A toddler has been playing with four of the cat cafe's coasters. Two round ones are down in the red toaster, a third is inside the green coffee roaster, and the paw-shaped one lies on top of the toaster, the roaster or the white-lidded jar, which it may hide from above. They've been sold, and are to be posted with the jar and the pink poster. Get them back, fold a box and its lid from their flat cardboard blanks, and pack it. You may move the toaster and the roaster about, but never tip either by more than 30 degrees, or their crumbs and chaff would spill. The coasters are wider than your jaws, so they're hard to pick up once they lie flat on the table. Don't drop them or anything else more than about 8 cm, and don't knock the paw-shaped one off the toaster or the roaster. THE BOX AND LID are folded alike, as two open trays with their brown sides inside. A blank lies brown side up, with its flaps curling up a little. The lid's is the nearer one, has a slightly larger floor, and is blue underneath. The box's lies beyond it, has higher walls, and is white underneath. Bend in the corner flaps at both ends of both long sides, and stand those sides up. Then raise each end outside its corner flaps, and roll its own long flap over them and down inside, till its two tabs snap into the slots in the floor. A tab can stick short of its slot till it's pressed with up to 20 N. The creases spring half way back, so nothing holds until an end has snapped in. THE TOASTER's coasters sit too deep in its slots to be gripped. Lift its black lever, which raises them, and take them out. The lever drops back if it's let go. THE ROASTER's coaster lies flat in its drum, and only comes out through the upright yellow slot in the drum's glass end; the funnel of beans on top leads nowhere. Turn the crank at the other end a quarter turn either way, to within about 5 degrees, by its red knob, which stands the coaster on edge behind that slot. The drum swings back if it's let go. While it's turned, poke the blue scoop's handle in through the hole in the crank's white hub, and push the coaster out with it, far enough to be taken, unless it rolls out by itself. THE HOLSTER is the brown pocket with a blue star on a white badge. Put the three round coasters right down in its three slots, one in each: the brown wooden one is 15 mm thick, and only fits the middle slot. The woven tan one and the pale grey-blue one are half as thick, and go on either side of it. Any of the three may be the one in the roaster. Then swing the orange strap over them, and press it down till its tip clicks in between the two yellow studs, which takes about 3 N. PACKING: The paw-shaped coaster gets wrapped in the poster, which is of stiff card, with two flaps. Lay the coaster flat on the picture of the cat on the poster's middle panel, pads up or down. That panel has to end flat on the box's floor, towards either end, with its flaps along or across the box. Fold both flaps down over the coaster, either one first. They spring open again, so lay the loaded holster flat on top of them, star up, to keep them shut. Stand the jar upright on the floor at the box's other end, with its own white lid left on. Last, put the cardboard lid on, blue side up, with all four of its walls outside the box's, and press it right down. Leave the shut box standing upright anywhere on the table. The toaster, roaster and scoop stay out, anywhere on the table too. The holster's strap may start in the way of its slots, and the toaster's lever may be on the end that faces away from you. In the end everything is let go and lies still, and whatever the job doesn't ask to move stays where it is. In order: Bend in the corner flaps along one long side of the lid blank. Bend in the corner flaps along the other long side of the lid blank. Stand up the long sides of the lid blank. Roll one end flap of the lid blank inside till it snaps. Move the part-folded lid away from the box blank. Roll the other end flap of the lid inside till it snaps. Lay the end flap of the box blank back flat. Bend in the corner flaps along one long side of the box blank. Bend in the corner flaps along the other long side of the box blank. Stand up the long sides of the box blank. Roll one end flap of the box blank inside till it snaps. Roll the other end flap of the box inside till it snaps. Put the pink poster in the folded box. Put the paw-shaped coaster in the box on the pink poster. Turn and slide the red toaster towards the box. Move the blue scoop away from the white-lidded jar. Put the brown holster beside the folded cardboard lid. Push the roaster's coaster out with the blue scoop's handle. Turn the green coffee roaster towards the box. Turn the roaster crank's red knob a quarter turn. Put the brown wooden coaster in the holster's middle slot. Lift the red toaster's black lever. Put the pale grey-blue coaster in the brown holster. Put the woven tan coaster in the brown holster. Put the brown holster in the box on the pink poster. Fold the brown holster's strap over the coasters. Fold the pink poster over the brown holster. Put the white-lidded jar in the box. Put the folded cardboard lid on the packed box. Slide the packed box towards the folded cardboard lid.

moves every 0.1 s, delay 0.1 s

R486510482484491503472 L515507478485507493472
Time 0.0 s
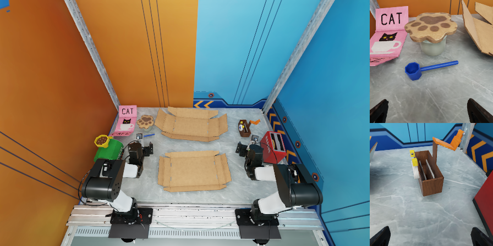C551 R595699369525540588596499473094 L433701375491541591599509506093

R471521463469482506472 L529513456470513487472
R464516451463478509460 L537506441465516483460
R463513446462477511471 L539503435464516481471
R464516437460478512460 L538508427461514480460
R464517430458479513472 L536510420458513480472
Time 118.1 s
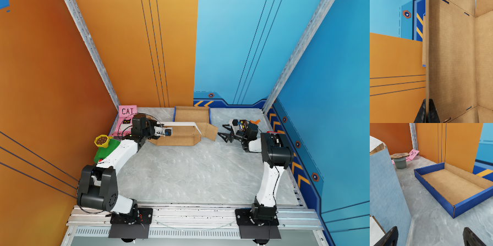C551 R556695395417514554555505584075 L468670385552545573499585448003

R503506503 L500517501521498502499
R503506503 L499514501514497502499
R503506503 L499514502514497502499
R503506503 L500515503515497502499
R503506503 L500515502514498502499
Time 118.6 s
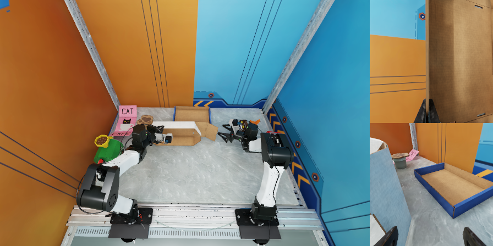C551 R556695395417514554555505584075 L468673384552525581501595470003

R502506503 L500515502515497502499
R502506503 L499515501516497502499
R502506502 L499513500514497502499
R501506501 L499510500508497501499
R501505501 L499508500503497501499
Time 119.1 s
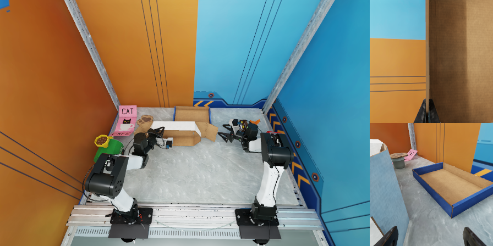C551 R557696396418514555556504583075 L468676385553509585501599489003

R501505501 L499508500501497501499
R501505501 L499511500500497502499
R501505501 L499513500498497502499
R501505501 L499515500497497502499
R501504501 L499516500497497502499
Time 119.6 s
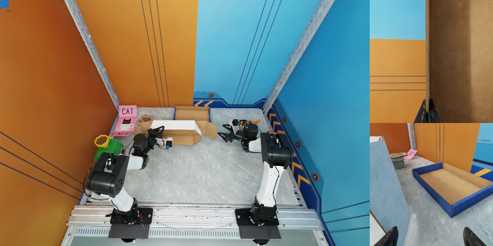C551 R557696396418514555556505583075 L468674385553504585501600494003

R501502501 L499516500497497502499
L499516500497497502499
L499516500497497502499
L499516500497497502499
L499515500497497502499
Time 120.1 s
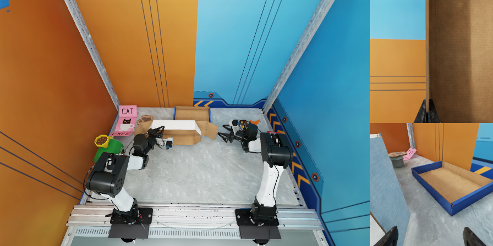C551 R557697396418515555557505582075 L468674385552504585501600495003

L498514500496498501499
L498511500497498501499
L498509500497499501499
L498508500497499501499
L498508500497499501499
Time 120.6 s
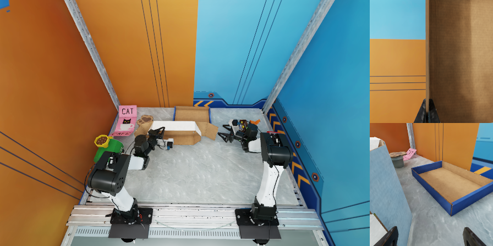C551 R557697396418514555557505582075 L468676384552505585500600494003

L498508500497499501499
L498508500497499501499
L498508500497499500499
L498508500497499501499
L498508500497499501499
L498508500497499500499
L498508500497499500499
R501501510499501498500 L498509505497499501499
R502501521499502496500 L498509510496499501499
R498499523499503497500 L498507513497499501499
R492500518500502497500 L499505515497499500499
R484503506 L499504511
R478504501499500499500 L499504506
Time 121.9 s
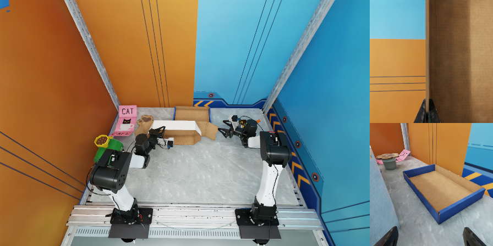C551 R557694404420515558559501581075 L469677387552505586500600494003

R478502490500500500500 L499504504
R481500483 L498504504
R484500472 L499504503
R485494466501501500500 L499504504
R483485465504502500500 L499504504
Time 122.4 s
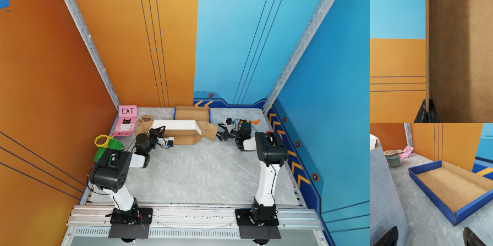C551 R549699398420517557559505581075 L469677387551505586500600494003

R480479467506502500500 L499504503
R476480471506502501500 L499504503
R473484474504502501500 L499504503
R470487478503502501500 L499504503
R469489480502502501500 L499504503
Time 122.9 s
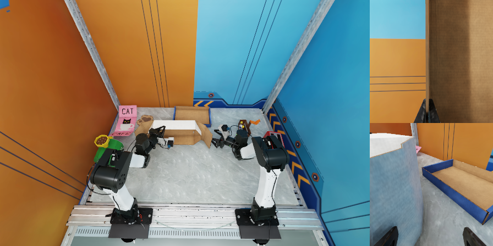C551 R540698386420518558559504580075 L469677387551505586500600494003

R466490488 L499504503
R463492493501502501500 L499504503
R462494499500501500500 L499504502
R462496503 L499504502
R465497513500503500500 L499504502
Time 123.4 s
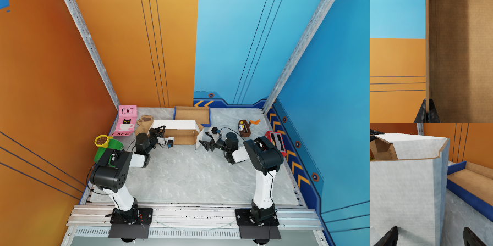C551 R525697383420517557558504581075 L469677388551506586500600494003

R469501519499505500500 L499504502
R478499519499511500493 L500504501
R487496517500517500493 L500504500
R494497514500522500488 L501504499
R497497514500525500491 L502504499
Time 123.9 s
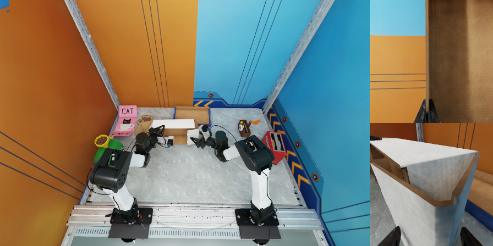C551 R512696387423516561563503578068 L468677388549506587500600493003

R499498514500526500488 L502504499
R500499512499526499492 L503504498498503500499
R500500511499525499490 L504504498498503500499
R501501510499525499492 L505504498498503500499
R503502510499525499490 L506504498498504500499
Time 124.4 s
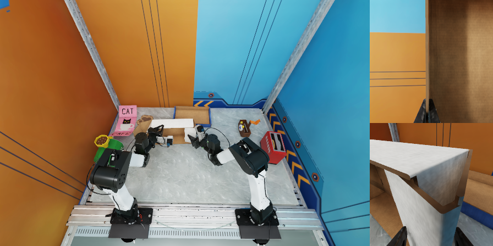C551 R509696389442517579581503559053 L466677389547506588500600493003

R504503510499524498492 L506504497498504500499
R505503509499524498490 L507504497498504500499
R506504508498524498491 L507504497498504500499
R507504507498523498491 L507504497498505500499
R507505506498523498494 L508504496498505500499
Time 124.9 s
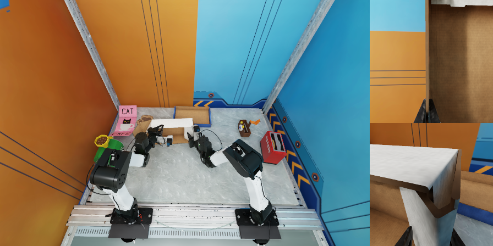C551 R508696392465518592593502535040 L466677389547506588500600493003

R508505507498522498492 L508504496498505500499
R509505508498522497494 L508504496498505500499
R510505509498522497491 L508504496498505500499
R512505510498522497494 L508504496498505500499
R513504511499520498491 L509504496499506500499
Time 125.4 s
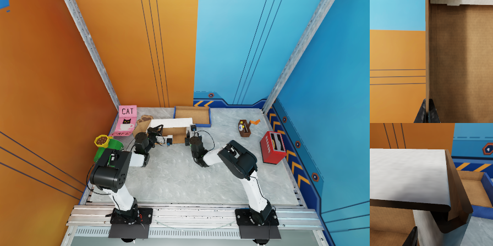C551 R508696395489518598599501511028 L465677390546506589500600493003

R512502511499519498494 L509504495499506500499
R507500508500512499500 L509504495499506500499
R504497505500507500500 L509504495499506500499
R505495502501503500478 L511504495499506500499
R504492501502502501478 L511504495499506500499
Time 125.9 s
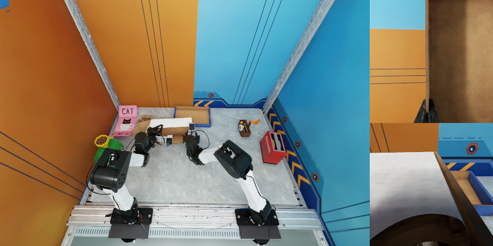C551 R509696398504518598600499497017 L465677390545506589500600493003

R505493499501501502489 L511504495498506500499
R507495497501501502491 L513504494498506500499
R509496495501502501491 L513504494498506499499
R511497493500502501491 L512505494498506499499
R512498492 L512505494497506499499
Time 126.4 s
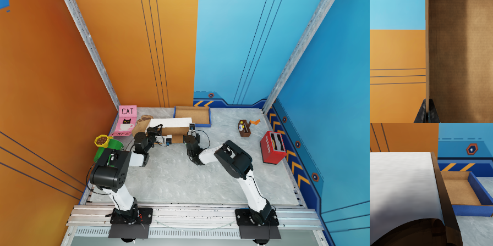C551 R509696397502517599600500498009 L465676390546506589499600494003

R512498492 L511505494497505498499
R510498494 L510506495497504498499
R509498495 L509506495497504498499
R509497496 L509505495497504498499
R509498496 L509506496497504498499
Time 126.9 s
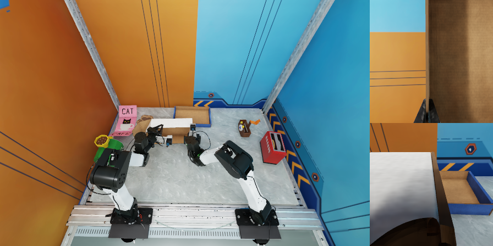C551 R510696396502517599600501498009 L465676390547506588499600494003

R509498496 L509506495497504498499
R509498496 L509506495497504498499
R509498496 L509506495497504498499
R509497496 L508506496497504498499
R508498497 L508506496497503498499
R506498499 L506505496497502499499
R505498499 L505505497497502499499
R505498499 L505505497497502499499
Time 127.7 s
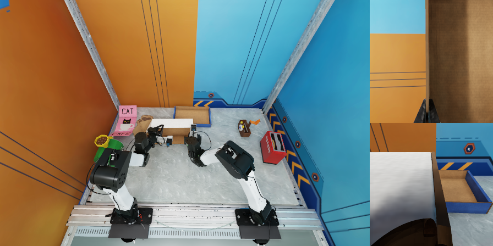C551 R511696395503517598600500497008 L466676389548506587499600494003

R505498499 L505505497497502499499
R505498499 L505505497497502499499
R505498499 L505505497497502499499
R504498500 L505505497497502499499
R503498500 L504505497
R503498501 L504504497
R502498501 L504504497
R502498501 L503504497
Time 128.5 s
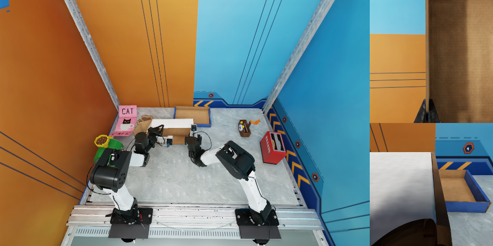C551 R512696395503518598600500497008 L467677389549506587500600493003

R503498501 L503504497
R503498501 L503504497
R502498501 L503504497
R502498501 L503504497
R502498501 L503504497
R502498501 L503504497
R502498501 L503504497
R502498501 L503504498
R502498501 L503504498
R502498501 L503504498
R502498501 L503504498
R502498501 L503504498499501500534
R502498501 L503504498499501500534
R500498501 L498499500501499501522
R496498501 L485487509507493501500
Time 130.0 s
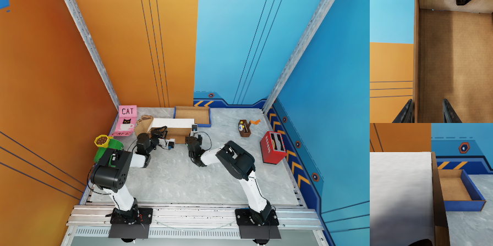C551 R513696395506518598600500494008 L471681386555512582500599486035

R496498501 L484487510507493502500
R496498501 L484487510507492502500
R496498501 L478486499508492503500
R496498501 L472486488508492503500
R496498501 L466485479508492503500
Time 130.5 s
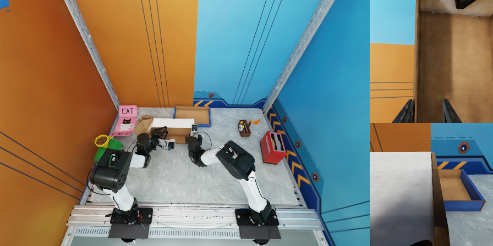C551 R513696395506518598600500493008 L472681384557512581501599484036

R496498501 L462483479509491503500
R502491497493497500492 L455470489502484496500
R508484493485496500492 L453463494494479489500
R515481488479495501492 L451464495485475484500
R519482483476495502492 L449475495477473481500
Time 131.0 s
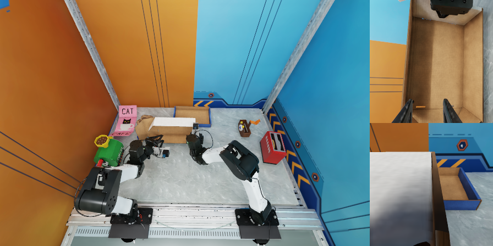C551 R516693395507525597600500493008 L466681370558521579508595470036

R522496477473495501492 L448487495471472481500
R523511471470494499492 L449488496469472481500
R525519467468494498492 L450486495469473481500
R527518465469494499492 L451486493469474481500
R528514463469494500492 L457488492470475482500
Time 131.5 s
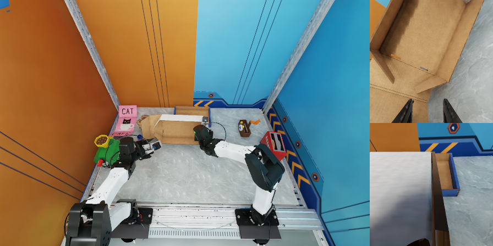C551 R527687388504551586600502494008 L455679361549544575541565435036

R528511463470494501492 L463491491470477482500
R527511462470494502492 L472494492471478483505
R525509462471493502492 L477497495471479484505
R523510462471493503492 L485503498471479484507
R522511462471494503492 L488506501472479485505
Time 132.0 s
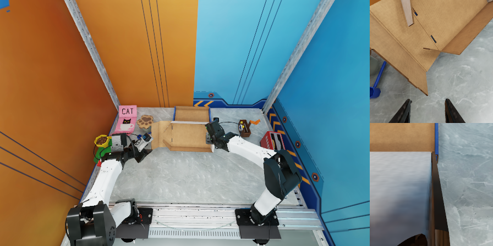C551 R542689376502577564600502494008 L451681352552565555566509426041

R521513462471493503492 L491507504473479485507
R520514461471493502492 L493506507474479486505
R520515460471493502492 L494505509475480486508
R519514460471492503492 L495506510476481486505
R520515461471492503492 L496507511476482486507
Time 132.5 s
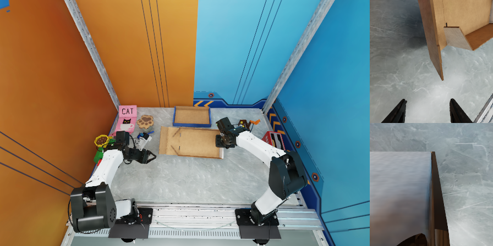C551 R554694365500593536600503492008 L455688344563572529574454451052

R520518461471492503492 L497509511476482486505
R520521460470492503492 L497509512476483485508
R519523458468492503492 L498511512477483485505
R514522462473493502492 L497511518488487492500
R508520467479493502492 L495512522500492500500
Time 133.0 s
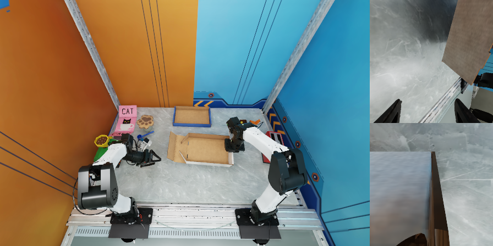C551 R566699354499600508600502491008 L462693339578562508562422497063

R504519470483493501492 L494515524508496505500
R504521471484494501492 L495519525511498508500
R503526473485494500492 L495522527513498509500
R501527476487495500492 L494523529514498509500
R498527481490495499492 L494523530515498509500
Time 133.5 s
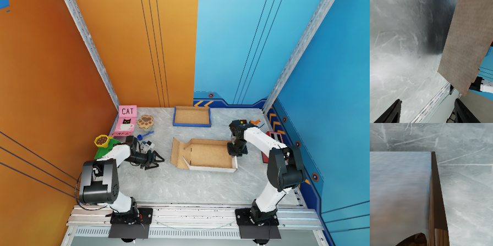C551 R570704349500600496600500492008 L466696339581558505558419508063

R497526486492495499492 L494522532515498509500
R496521489493495499492 L491516531516498510500
R496516489493496500492 L487511531516498510500
R496511488493496501492 L484507530516498510500
R496510487493496501492 L483507529515498510500
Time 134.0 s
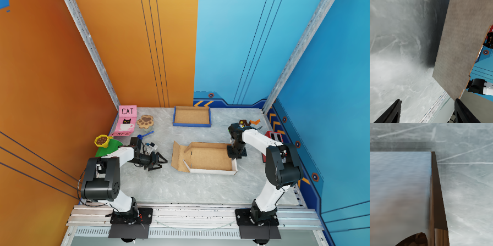C551 R570709348501600494600498492008 L469701339581558505558419508063

R496510487493496501492 L483507527515498510500
R495510487493496501492 L483507527515498510500
R495510487493496501492 L483507527515498510500
R495510487493496501492 L483507526515499510500
R496510487493496501492 L483507526515499510500
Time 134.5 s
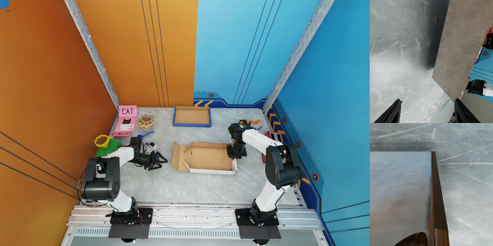C551 R570709348501600494600498492008 L469701340581558506557419508063

R496510487493496501492 L483507526515499510500
R496509487493496501492 L483508526515499510500
R496507488494496500492 L483508526515499510500
R496507488494496500492 L483507526515499510500
R497507488494496500492 L483507526515499510500
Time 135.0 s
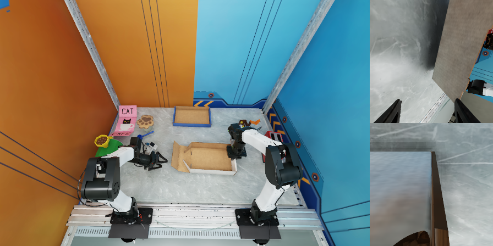C551 R570710348501600493600499492008 L469701340581558506557419508063

R497507488494496500492 L483507526515499510500
R498507488494497500492 L483507526515499510500
R498507488494497500492 L483507526515499510500
R498507488494497500492 L485507524514499510500
R498507488494497500492 L486506521512499509500
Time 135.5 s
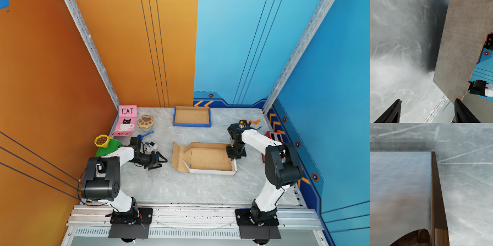C551 R570710348501600493600499492008 L469702341581559508558419505063

R498507488494497500492 L489504517510499507500
R498506489494497500492 L491503515508499506500
R498506489494497500492 L491502513507499506500
R499506490495498500492 L492502512506499506500
R500504492496498500492 L492502512506499506500
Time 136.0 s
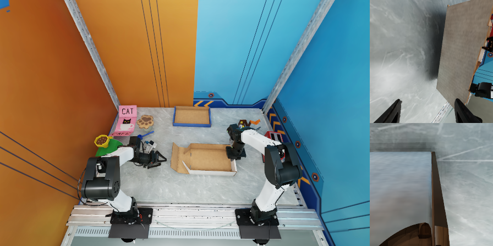C551 R569710346501600492600499494008 L468702343579560510560420502063

R500504493496498500492 L492502512506499506500
R500504493496498500492 L492502512506499506500
R500504493496499500492 L492502512506499505500
R500504494497499500492 L492502512506499505500
R500503494497499500492 L492502512505499505500
R500503494497499500492 L492502512505499505500
R500503494497499500492 L492501512505499505500
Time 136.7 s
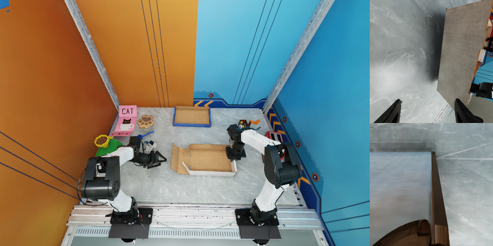C551 R569710346501600491600499494008 L468703343579560510560420501063

R500503494497499500492 L492501512506499505500
R500503494497499500492 L493500512506498505500
R500503495497499500492 L493501512505498505500
R501503496 L493501512505498505500
R500502497 L493501511505498505500
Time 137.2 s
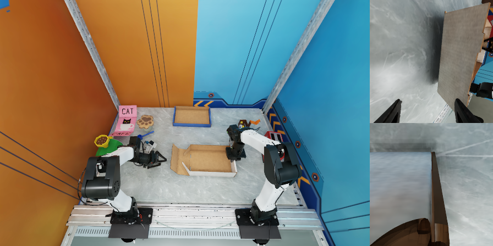C551 R569711345501599489600499495008 L468703343579560510560420501063

L493501511505498505500
L493501511505498505500
L493501511505498505500
L493501511505498505500
L493500510505499504500
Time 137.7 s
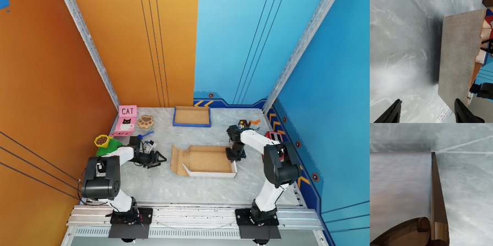C551 R569711344500599488600499495008 L467703344578561511561421500063

L495499508504499503500
L497498506503499502500
L498498505
L499497504
L499497504
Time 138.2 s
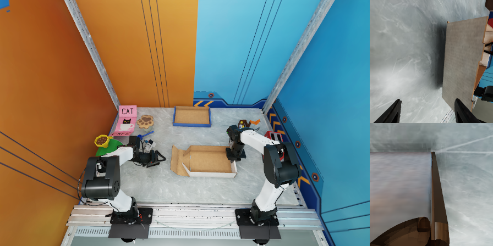C551 R569711344500599488600499495008 L466704345577563514563423499063

L499497503
L503501509502501501505
L507505516503502501505
L511510515
L514513510501501500500
L514511505
